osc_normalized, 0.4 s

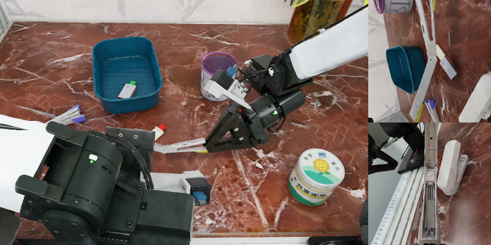R 183 -41 99, -43 85 -29, 79 20 -58, 17. L 106 83 156, 80 -13 -59, -58 7 -81, 93. Camera -164 24 571, 65 -2 -76, -1 -100 2

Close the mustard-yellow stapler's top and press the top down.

[0.000, 0.000, 0.000, 0.003, 0.017, -0.004, 1.00, -0.040, 0.146, -0.228, 0.001, 0.017, 0.018, -0.99]
